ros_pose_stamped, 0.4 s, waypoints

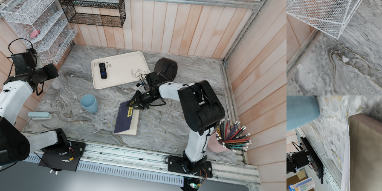R 239 17 79, -27 82 -51, 2 -52 -85, 22. L 322 445 195, 72 33 -61, 45 -89 5, 65. Camera -109 -102 760, 53 7 -85, 14 -99 0
right_pose: {position: {x: 0.2390, y: 0.0172, z: 0.0794}, orientation: {x: -0.865, y: -0.075, z: 0.114, w: 0.483}}
right_gripper: {position: 0.0224}
left_pose: {position: {x: 0.3218, y: 0.4452, z: 0.1954}, orientation: {x: -0.870, y: -0.219, z: -0.434, w: 0.081}}
left_gripper: {position: 0.0648}

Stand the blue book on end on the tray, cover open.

right_pose: {position: {x: 0.2411, y: 0.0227, z: 0.0623}, orientation: {x: -0.877, y: -0.081, z: 0.157, w: 0.446}}
right_gripper: {position: 0.0219}
left_pose: {position: {x: 0.3218, y: 0.4452, z: 0.1955}, orientation: {x: -0.870, y: -0.220, z: -0.434, w: 0.081}}
left_gripper: {position: 0.0646}
